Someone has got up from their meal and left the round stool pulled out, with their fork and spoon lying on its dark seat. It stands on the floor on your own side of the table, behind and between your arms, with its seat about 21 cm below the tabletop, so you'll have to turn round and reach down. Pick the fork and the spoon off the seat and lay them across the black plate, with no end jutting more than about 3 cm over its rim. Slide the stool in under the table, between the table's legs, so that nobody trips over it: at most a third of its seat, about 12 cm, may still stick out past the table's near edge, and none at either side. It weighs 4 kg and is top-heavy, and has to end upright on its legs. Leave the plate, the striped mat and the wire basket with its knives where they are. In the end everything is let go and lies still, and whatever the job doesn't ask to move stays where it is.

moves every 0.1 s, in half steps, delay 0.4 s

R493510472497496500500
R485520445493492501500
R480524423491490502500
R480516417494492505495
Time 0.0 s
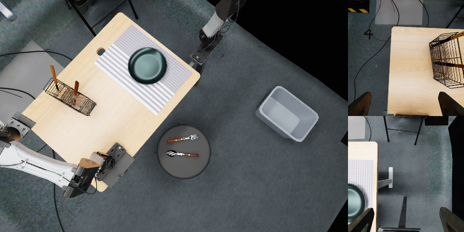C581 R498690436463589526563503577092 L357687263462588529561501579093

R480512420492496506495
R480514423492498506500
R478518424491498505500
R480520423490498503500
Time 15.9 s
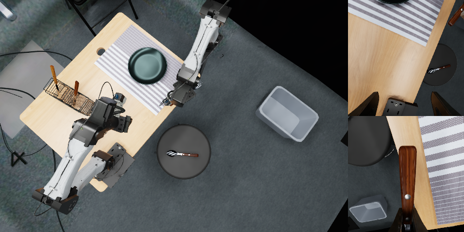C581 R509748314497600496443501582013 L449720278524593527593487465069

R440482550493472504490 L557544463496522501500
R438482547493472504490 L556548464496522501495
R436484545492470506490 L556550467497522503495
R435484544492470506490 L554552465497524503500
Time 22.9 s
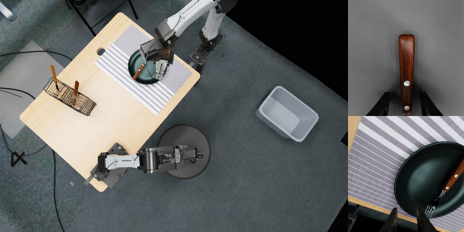C581 R485741349489599494402490515028 L520817238527596499491502400043

L494504499500500503460
L493504498498500501482
L493502498498500501487
L493502498498500501487
L493504498498500501487
L493468498
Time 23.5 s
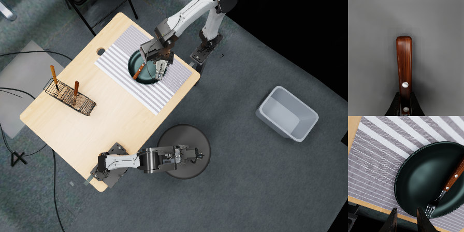C581 R485741349489599494402490515028 L520817239527596500491503400014

L493434498
L496436498
L518440500499500493490
L530452501501500489490
L524460501499500490490
L524462501499500490490
L524462501499500490490
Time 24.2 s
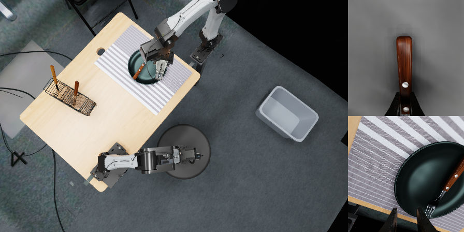C581 R485741349489599494402490515028 L516814238521598500491502400014

L521466500501500492490
L513478500
L500492500
L494502499
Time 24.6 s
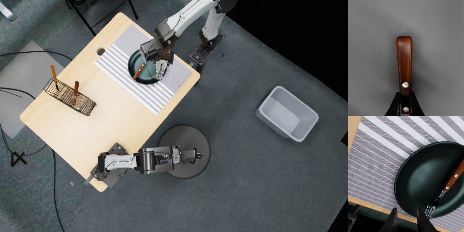C581 R485741349489599494402490515028 L517812238523597500491502400014

L494502499
hold
hold
R521502490501488502500 L495480504
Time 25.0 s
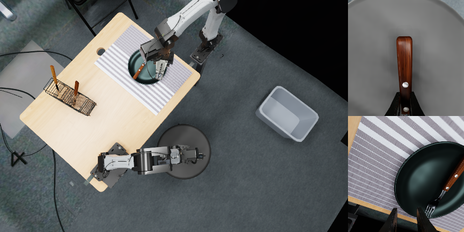C581 R485741349489599494402490515028 L519809238526597500491502400014

R541506484504478502500 L491458508
R564510477503474500500 L489432512499496498490
R584524482505474496500 L493418516499490496490
R590530482506476495500 L490416519498486494490
R590530482506480495500 L485418523497480497490
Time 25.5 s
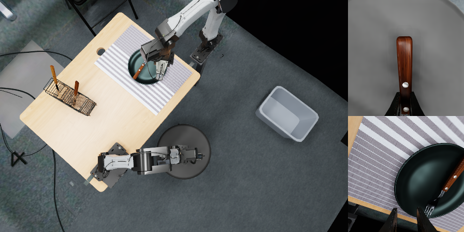C581 R486740347488599494401489512028 L518808238524597500491502400014

R588530484505482496500 L481420527496476498490
R585530486505486496500 L483422527496476498490
R584530485505486496500 L485422528496476498490
R582532483505488496500 L483422527496476498490
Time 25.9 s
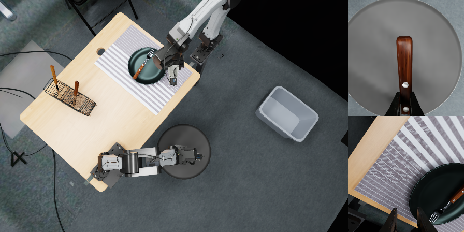C581 R500740340488599491401487492028 L515792239525597500493502400014

R580534483505488496500 L483422527496474498490
R577536480503488497500 L482424531496474498490
R574536477503488497500 L481424534497474497490
R572538477503490497500 L485424536496476495490
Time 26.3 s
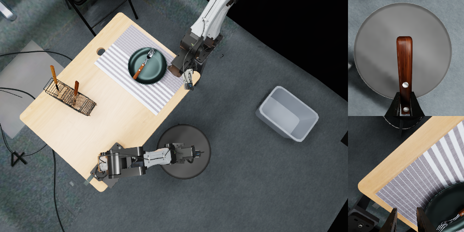C581 R512742336489599489403487480028 L511780241525597501502500400014

R568544472504490499500 L490424545498476494490
R565552472509490498500 L492426553499476493490
R562560474512488498500 L498422559501476492490
R555562469510488499500 L501426570502476490490
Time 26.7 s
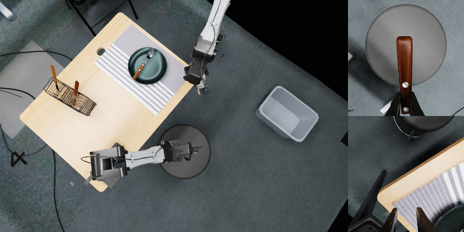C581 R526744329491599487407487467028 L506767244523597501512499401014

R551560465510488502500 L503432578504476492490
R547560463510486502500 L498440582504478492490
R541556453507486505500 L498450588505480493490
R535552439504484505500 L495458593506482492490
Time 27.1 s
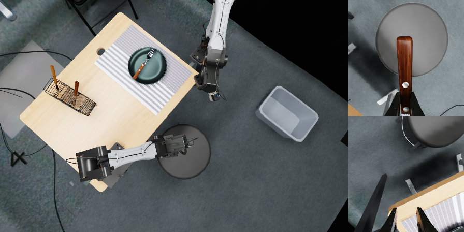C581 R537748321492598484411486457028 L500756250522598503522498403014

R532552439504484505500 L496462595508484494490
R527558441504482505500 L493470595506484495490
R524562441505480506500 L496474598507484496490
R519564442505478506500 L492482600506484498490
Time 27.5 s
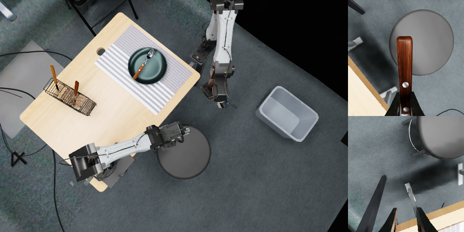C581 R546756313493599486416486447028 L497749262522597506535498406014

R515566440506476508500 L491494601504484499490
R512566440506474508500 L488504601503484503490
R510568440505474509500 L486506598501486504490
R511570441505472509500 L487506600503486503490
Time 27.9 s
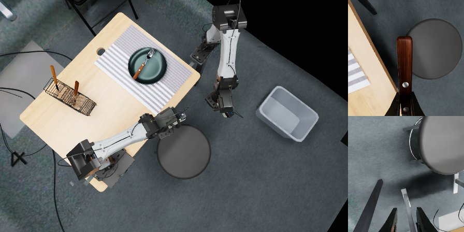C581 R552765301492599485422485439028 L493743277524596512546500411014

R509572443508472509500 L487506602501484502490
R509574443508472509500 L485506601501484502490
R508576441508472509500 L485508601501484502490
R508576444508472509500 L485510601501484502490
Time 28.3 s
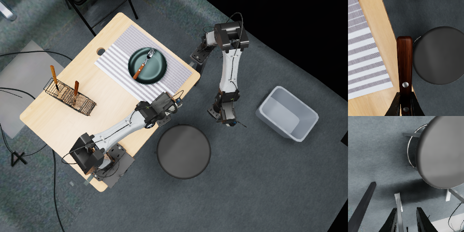C581 R554772290491598485430483431028 L490743290522596515553501415014

R508578444508472509500 L485512601501484502490
R509578448508472509500 L481514602500484503490
R507580450509472511500 L479516603500482503490
R507582455511472509500 L479516603500482503490
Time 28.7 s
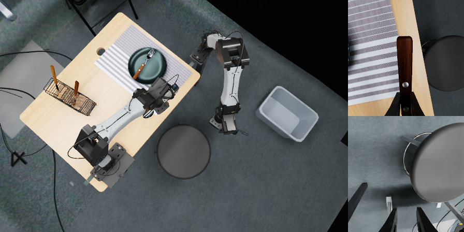C581 R557780278490598485439482423028 L487742304520596518561502421014

R508586457512472511500 L478518602498482501490
R509588458512472511500 L478520602500482500490
R509590458511472509500 L477522603500482500490
R516594466511472509500 L477522603498482501490
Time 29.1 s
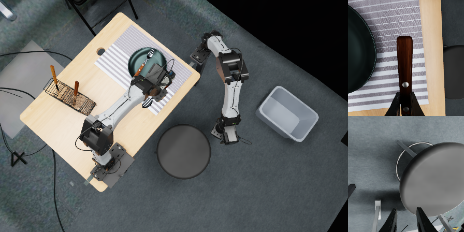C581 R559789266489598482450479416028 L484743318518596520568502427014

R522598474512472508500 L477524603498482501490
R527602480513472510500 L477524603500480500490
R519582497511480507500 L474536597500480500490
R505560512508488506500 L474544590497480500490
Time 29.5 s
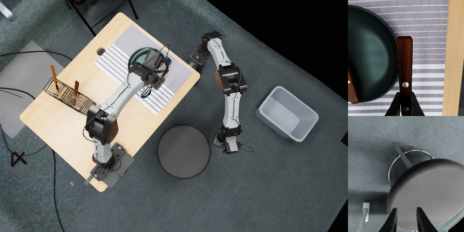C581 R562798255487598482462479410028 L480743332516596521575502433014

R493540519508494504500 L473550577497480500490
R489534515507496505500 L476550565497482500490
R490534516507498502500 L480540545497486500490
R489536517507498502500 L484540534498490501490
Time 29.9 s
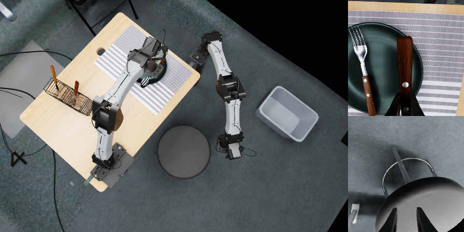C581 R567807249487598483473480406028 L477744348514596523580502440014

R490536519508498504500 L485544528498492501490
R491530518507498502500 L483550527498494501490
R494516508 L485550528498494501490
L482550525498494501490
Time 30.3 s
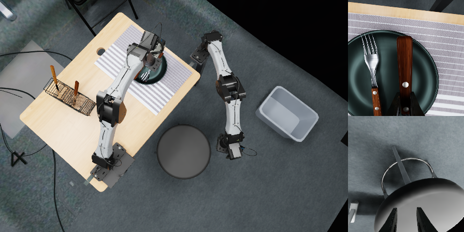C581 R567808249486598483475480405028 L475748354513596523583502444014

L482552523497494503490
L483552520497494503490
L482558515495494504490
L482554513495494504490
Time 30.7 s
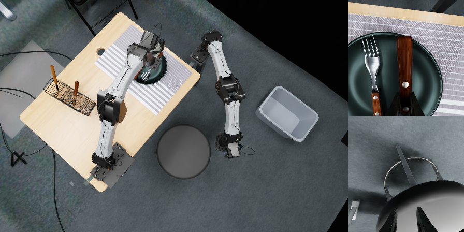C581 R566812251485598486476483404028 L475750355514596524583502445014

L481552508493494504490
L480552507493494504490
L480552507493494504490
L480552507493494504490
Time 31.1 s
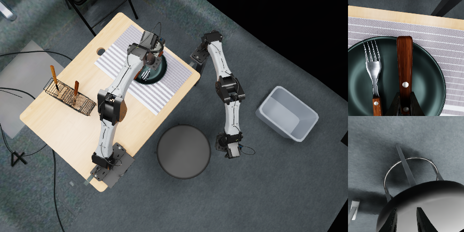C581 R566812251485598486476483404028 L475751357514596525583502445014

L480550507493496504490
L483544504493496504490
L491526502
L498508501
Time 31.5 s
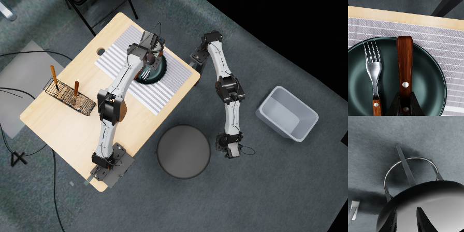C581 R566812251485598486476483404028 L475752358514596526584502445014

L501498502
hold
hold
hold
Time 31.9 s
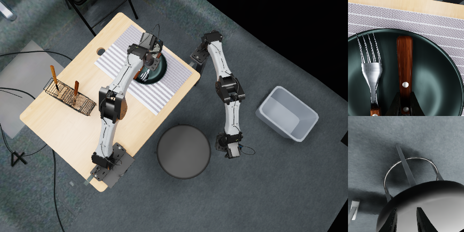C581 R566812251485598486476483404028 L472758358512597522585502447014

hold
L500498500500500500516
L500498500500500500516
L500498500500500500512
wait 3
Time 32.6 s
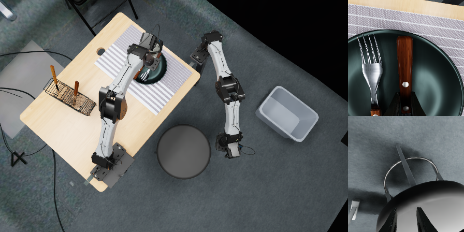C581 R566812251485598486476483404029 L473758358512597522585502447022

L500476500
L500454500
L516424484504512499500
L530404470507522499500
L536422444506530498500
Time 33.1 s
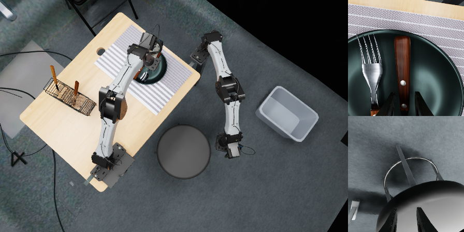C581 R566812251485598486476483404029 L472758357512597521585501447028

L551420436513534494500
L558428426512534493500
L557446418508532494500
L553464417505532493500
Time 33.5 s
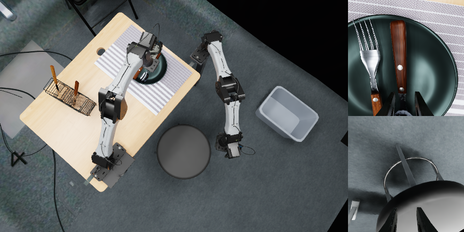C581 R566812251485598486476483404029 L471755353510598516583501444028

L550470416502530493500
L550468416504530492500
L553462417505532491500
L551462418505532491500
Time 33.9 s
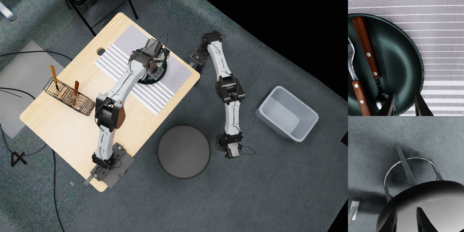C581 R566812251485598486476483404029 L479750342513598517574502433028

L553462417502532490500
L552466415502530490500
L550468416502530490500
L549470415502530490500
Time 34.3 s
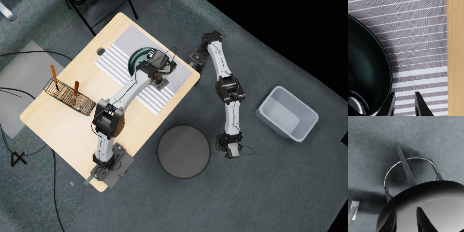C581 R566812251485598486476483404029 L485751329515598513564501423028

L549472415502530490500
L549474415501530489500
L549476415501530489500
L547478413499530490500
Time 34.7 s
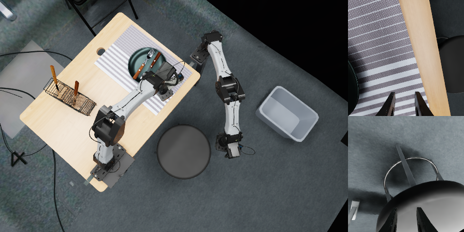C581 R566812251485598486476483404029 L492751316517598509553499415028

L546480415499530490500
L546484415499530490500
L546488415499530490500
L543488414498528488500
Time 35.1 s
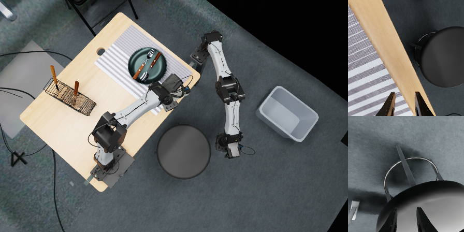C581 R566812251485598486476483404029 L498752303518598505541497409028

L543492414497528490500
L543494414497530490500
L543496417497530490500
L540502414496530493500
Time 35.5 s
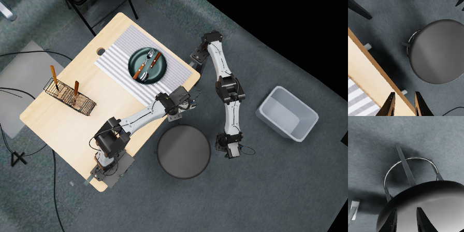C581 R566812251485598486476483404029 L506756288519598500526495404028

L538510414496530493500
L538518414495528494500
L532528413493528498500
L530536415492530499500
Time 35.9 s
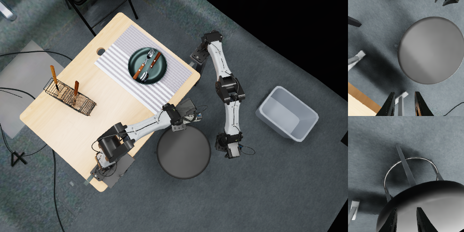C581 R566812251485598486476483404029 L511758278520598497514494401028

L528544414491530502500
L526548416491530502500
L526548416493530501500
L527546417493530498500
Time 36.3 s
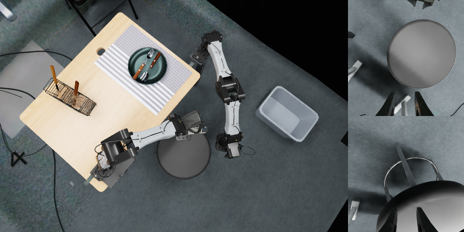C581 R566812251485598486476483404029 L518761266522597494501494400028

L530546417493530498500
L527546417492530499500
L529544419493528501500
L538538421493530498500
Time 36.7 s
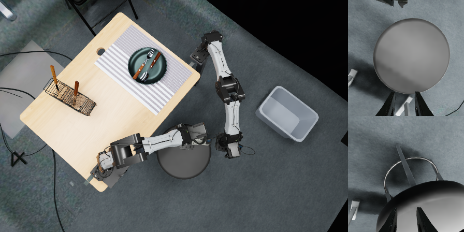C581 R566812251485598486476483404029 L523770253520597489485491401028

L550532422494530492500
L551530424494530492500
L545532420492530494500
L544534419492530494500
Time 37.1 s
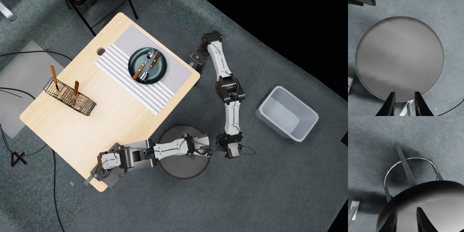C581 R566812251485598486476483404029 L525779241514598484473488404028

L544534419492530494500
L546534417494530492500
L546534417492530494500
L543534417492530494500
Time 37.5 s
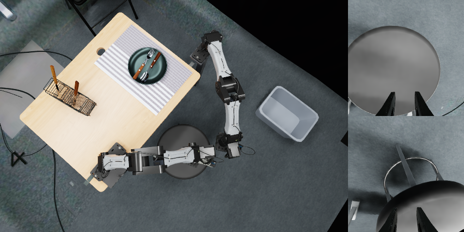C581 R566812251485598486476483404029 L531786232512597481462487408028

L541536419493530495500
L537538420492530496500
L535536424492528496500
L525524443492522496500
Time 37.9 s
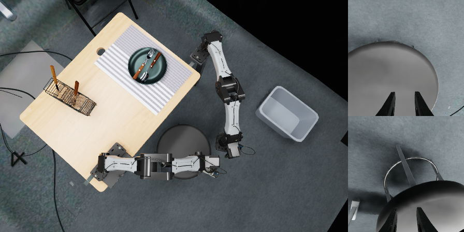C581 R566812251485598486476483404029 L537795219510597478448486415028

L524520454493520495500
L526516460493518495500
L528518461493518495500
L520518462495518497500
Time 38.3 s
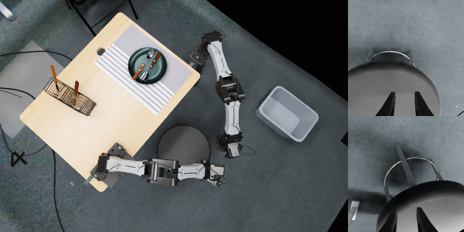C581 R566812251485598486476483404029 L542803209507597476439485422028

L517514465495516497500
L514508467495514497500
L516506469495514497500
L514506470495512497500
